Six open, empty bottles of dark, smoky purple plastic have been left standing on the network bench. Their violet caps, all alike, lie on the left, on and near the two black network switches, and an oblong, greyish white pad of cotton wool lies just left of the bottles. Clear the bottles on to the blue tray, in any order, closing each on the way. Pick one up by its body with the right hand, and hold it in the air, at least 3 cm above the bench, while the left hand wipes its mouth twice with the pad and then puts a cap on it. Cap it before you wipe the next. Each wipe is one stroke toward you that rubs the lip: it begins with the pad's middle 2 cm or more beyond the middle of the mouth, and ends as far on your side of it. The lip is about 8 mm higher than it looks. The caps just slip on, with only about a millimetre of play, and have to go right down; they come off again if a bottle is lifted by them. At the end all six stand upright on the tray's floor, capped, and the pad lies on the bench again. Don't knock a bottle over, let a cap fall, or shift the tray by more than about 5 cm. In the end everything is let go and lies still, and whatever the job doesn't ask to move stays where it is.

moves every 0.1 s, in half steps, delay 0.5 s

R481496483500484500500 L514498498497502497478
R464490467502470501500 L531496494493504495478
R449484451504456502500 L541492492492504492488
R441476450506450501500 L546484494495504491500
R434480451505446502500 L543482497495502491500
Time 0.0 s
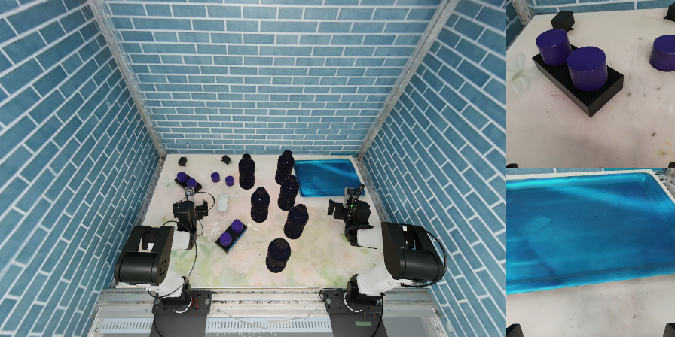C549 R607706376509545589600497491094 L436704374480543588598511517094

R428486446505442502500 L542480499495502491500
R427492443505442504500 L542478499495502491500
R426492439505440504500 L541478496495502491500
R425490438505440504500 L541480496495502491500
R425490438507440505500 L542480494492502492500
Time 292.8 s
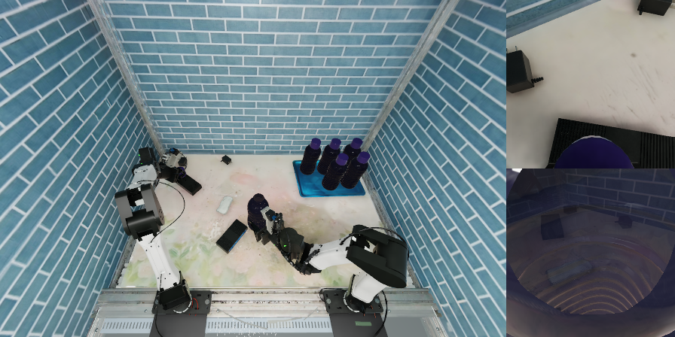C549 R510688347440517579580499561074 L418694409534571562589499454046

L565450443501504494490
L555458450501504494490
L552466451501502494490
L551470448501502494490
L553468449501502494490
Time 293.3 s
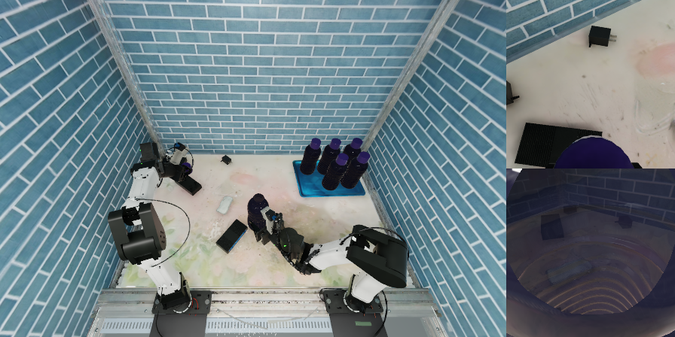C549 R510688347440517579580499561074 L434673395537567565586501450046

L552464451502502496490
L549464454502502496490
L548468451502502496490
L545472452500502496490
L546474450500502496490
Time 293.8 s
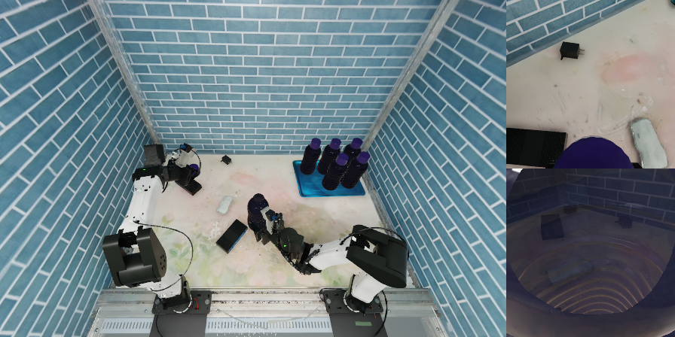C549 R510688347440517579580499561074 L446663384542563565585500447046

L547474453500502496490
L548474451500500496490
L547474453502500496490
L547476453502500496490
L544478454502500496490
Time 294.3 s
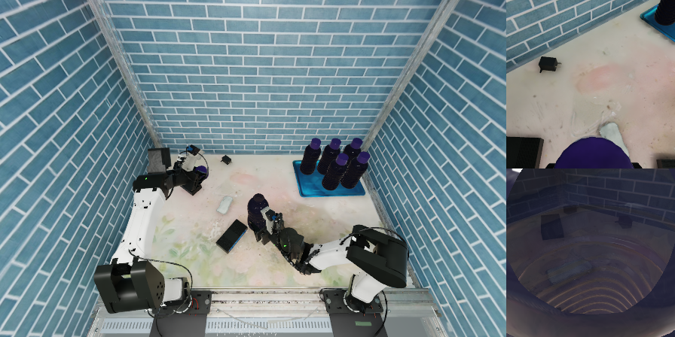C549 R510688347440517579580499561074 L458653373546559566582500443046

L545478457500500496490
L545478459500498496490
L546480459502498496490
L545480459502498496490
L547486462502496496490
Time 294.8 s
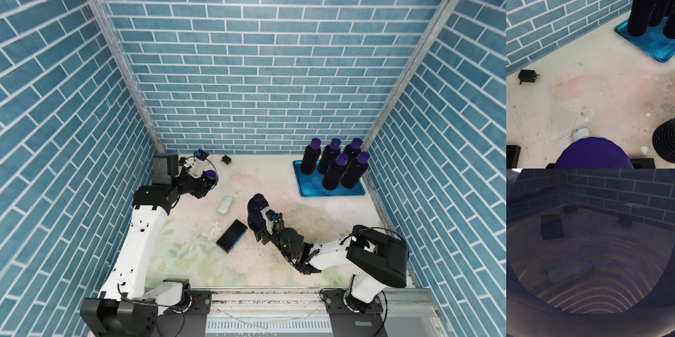C549 R510688347440517579580499561074 L469645361551555566579500439046

L551492468502496496490
L553508480501492498490
L546514494500488500490
L538514508503486499490
L521500522505484498490
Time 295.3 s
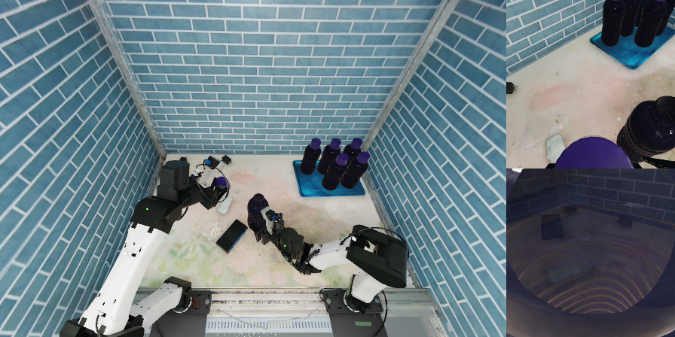C549 R510688347440517579580499561074 L481638348557551565575500434046

L517496525508486497490
L520492524508488497490
L527496518508492497490
L526498520508492497490
L523500521506492496490
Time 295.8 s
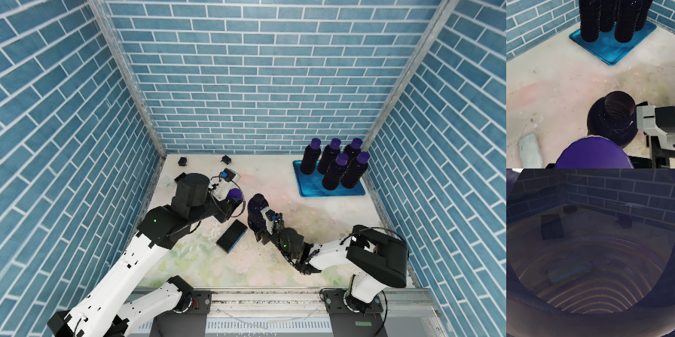C549 R510688347440517579580499561073 L492641339558553562573498432046

L523498521506492496490
L523498521506494496490
L524498519506494496490
L519496522505494498490
L516494523505494498490
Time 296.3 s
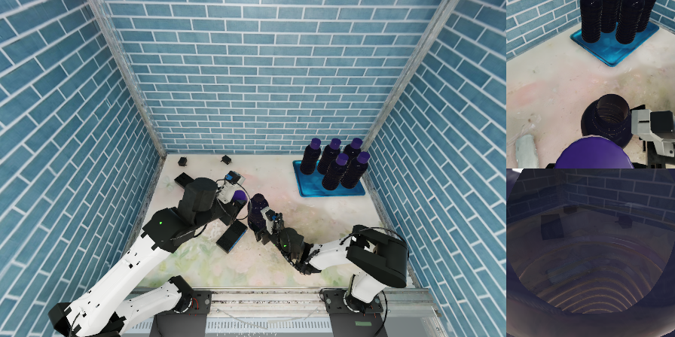C549 R510688347440517579580499561073 L495642338557552564575499434046

L511492525505494498490
L512490523506496496490
L512488523508496497490
L513488521508496497490
L510490517506496496490
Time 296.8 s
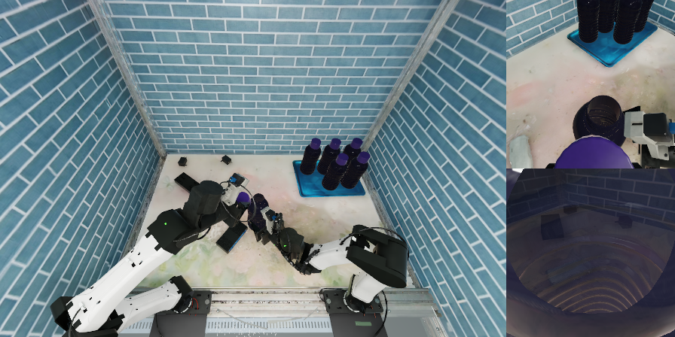C549 R510688347440517579580499561073 L498643338557552563575498434046

L506490511505498498490
L504492506
L501496503
hold
hold
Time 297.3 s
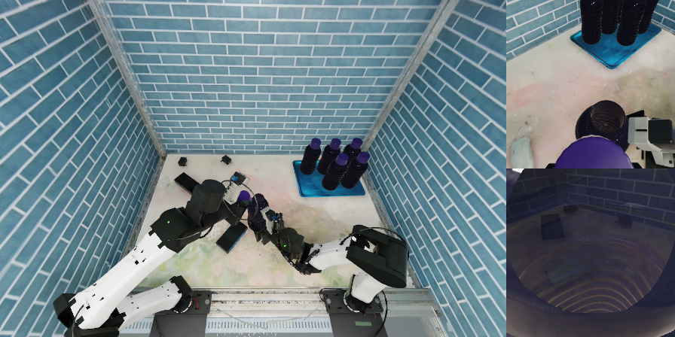C549 R510688347440517579580499561073 L499643340556552565576499435046

hold
L516510507
L533518515
L540526518
L537532521
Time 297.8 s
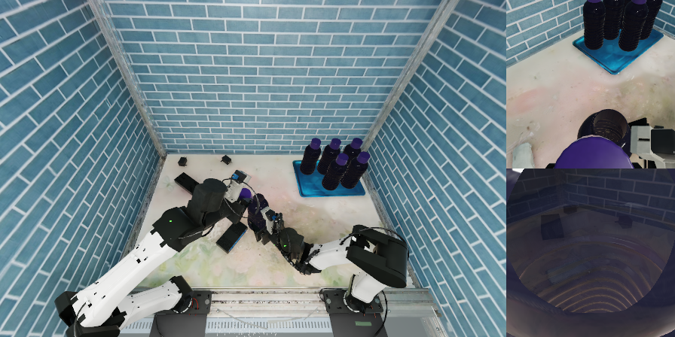C549 R510688347440517579580499561073 L499642341556550567577500436046

L526530516
L521526512
L516520509
L512518508
L508516508
L508516506
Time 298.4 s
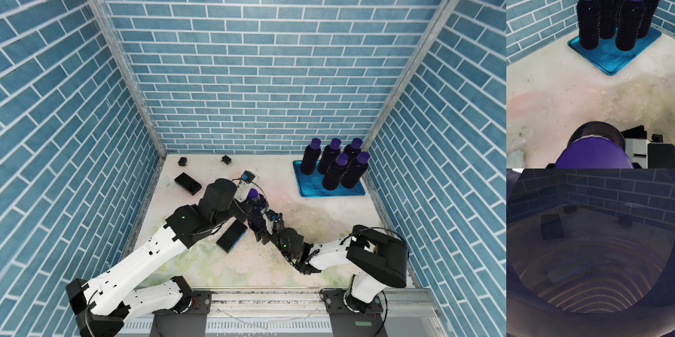C549 R510688347440517579580499561073 L505646343556551566576500435046

L508514508
L509516509
L509514509
L509514510
L507510510
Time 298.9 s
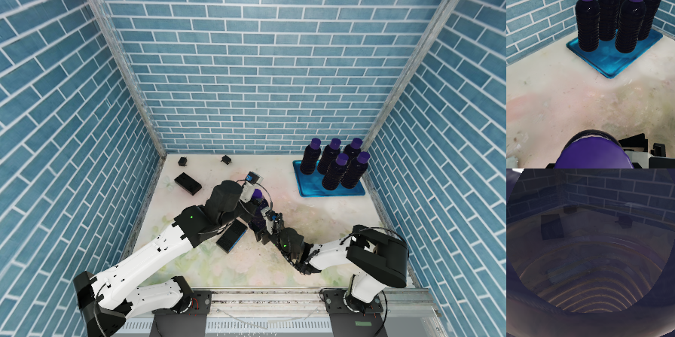C549 R510688347440517579580499561073 L508648345556549566576500435046

L505508509
L506508507494500504490
L505510509489500506490
R496498498 L506510507484500511490
R493496495 L503510503482500512490
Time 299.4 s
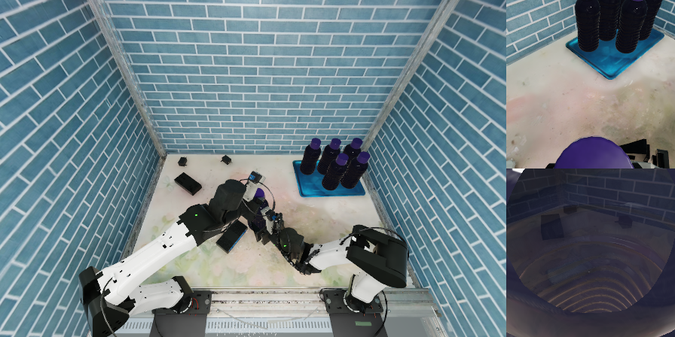C549 R510688347441517579580499560073 L510649346556550566576500436046

R492496494 L500512500481500513490
R492496494 L498512499481500513490
R492496494 L499512497481500513490
R492496494 L497514497479500513490
R492496494 L495512496479500513490
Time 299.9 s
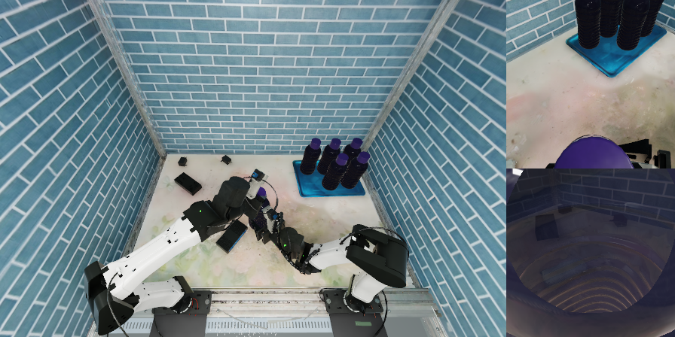C549 R511688348443517580581500558073 L512650348554553565577501436046

R492496494 L496512494479500513490
R493496495 L494514493483502510490
R495496496 L494514493485502509490
R495496496 L494516493489502506490
R498496499 L496520494490502502490
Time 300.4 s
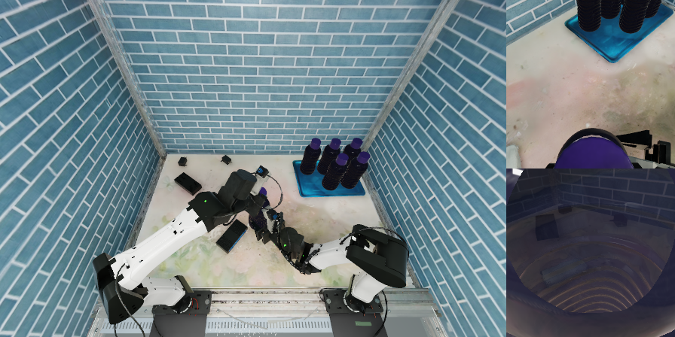C549 R511688348442517580581500558073 L512651348549563560577501436046

R498496499 L498524495493500501490
R499494502 L500528496493500501490
R499494502 L499532497493500501490
R499492502 L499534497493502501490
R499488502502500505490 L501532498493502501490
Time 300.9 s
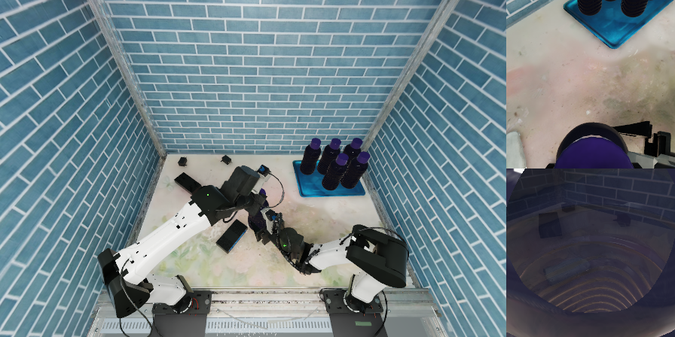C549 R510688347441517579580498560073 L511651347545570556577502436046

R499486502501500507490 L503530497494502499490
R499486502501502507490 L503526497494502499490
R499486502502502505490 L504526495494502499490
R499486502502502505490 L504524495493502501490
R499488502502502505490 L504524495493502501490
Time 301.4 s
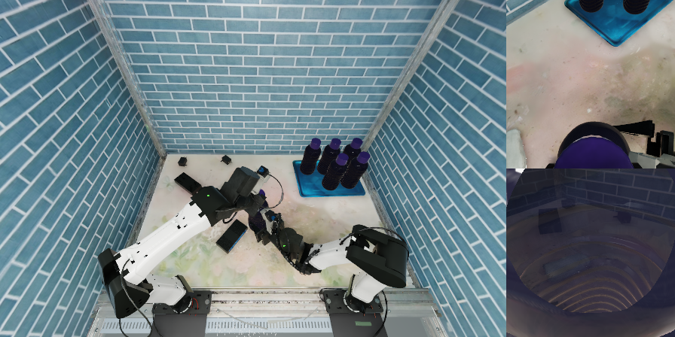C549 R510689347441519579580497560073 L510653348544570556577502437046

R499488502502502505490 L502524496493502501490
R499488502 L502524496493502501490
R499488502 L502522496493502501490
R499492502 L500520496495502502490
L499514497
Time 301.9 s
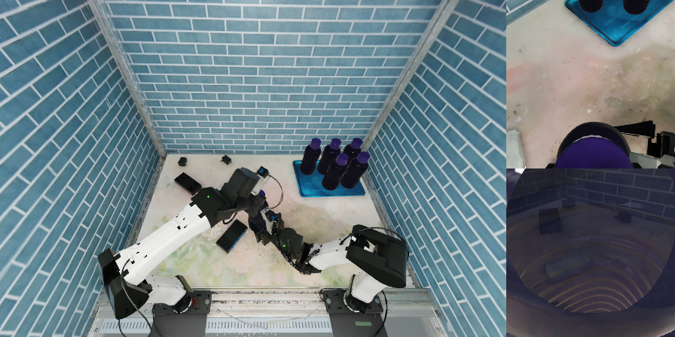C549 R510689347441519579580498560073 L510654348545570556577501437046

R503504503 L498510499
R503504503 L500506500
R503504503 L500506500
R503504503 L500506500
R503504503 L500504500
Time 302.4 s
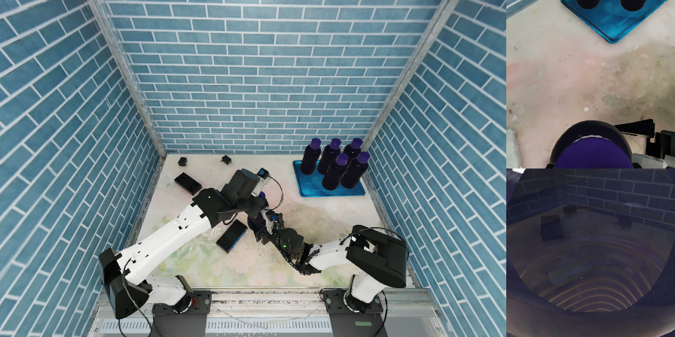C549 R510687346441516579580499560073 L511656347545571554577500436046

R503502503
R503502503
hold
hold
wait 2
L498494499497500501514
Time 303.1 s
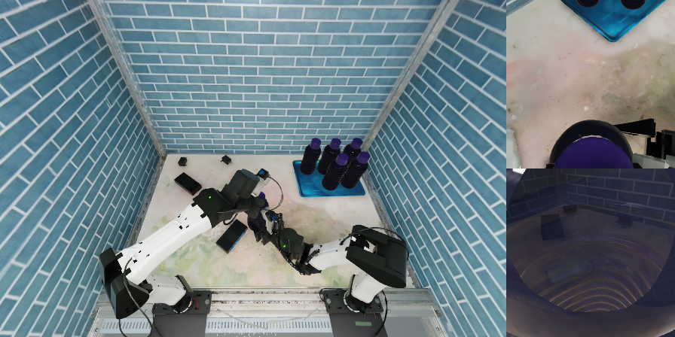C549 R510688346441517579580499560073 L511656347545571554577500436046

L498486499497500501513
L494472493499500502512
R506510501 L488450488
R508518501 L481434483
R508518501 L476430481
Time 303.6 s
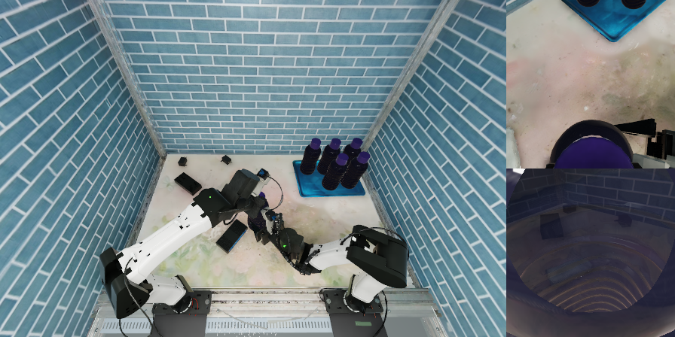C549 R510688346441517579580499560073 L511657347545571554577500436046

R522518514497508497490 L471432472503498497515
R536518527497516497490 L463432464503498497515
R554516541497524497490 L457434455505498498508
R570516555497532497490 L451432448505498498500
R579516559497536497490 L446436445506498496500
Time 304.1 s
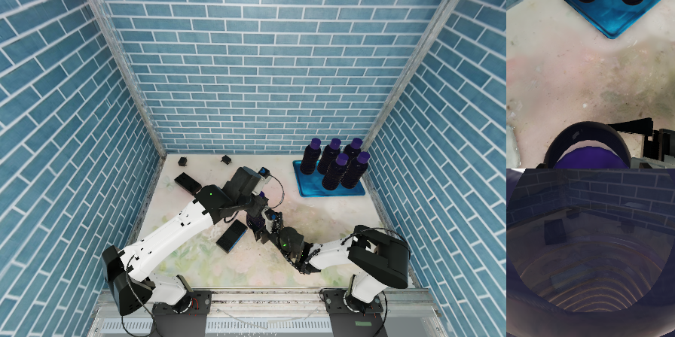C549 R509685347439515578579499561073 L511655347544573552577499436057

R581516558496538498490 L444442444505498498500
R582516556495538498490 L442452444505498498500
R582514556494538499490 L442460444
R582514556494536499490 L441468445504496500500
R582514556495536498490 L439476445504496502500
